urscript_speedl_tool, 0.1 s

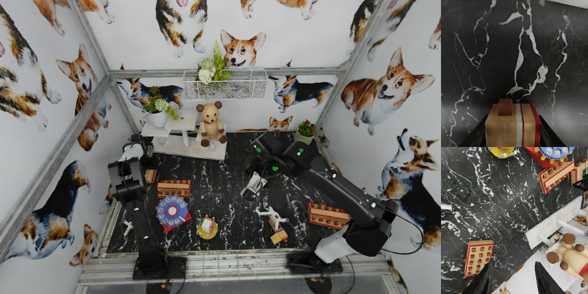R 107 609 377, -39 88 27, -78 -47 41, 47. L -383 859 593, 0 97 25, 100 0 3, 47. Camera 884, 0 76 65, 100 0 0

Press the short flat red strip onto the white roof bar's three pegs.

speedl(in_tool([0.000, 0.000, 0.000, 0.00, 0.00, 0.00]), a=5) # right
rq_move(122) # right
speedl(in_tool([0.000, 0.000, 0.000, 0.00, 0.00, 0.00]), a=5) # left
rq_move(248) # left
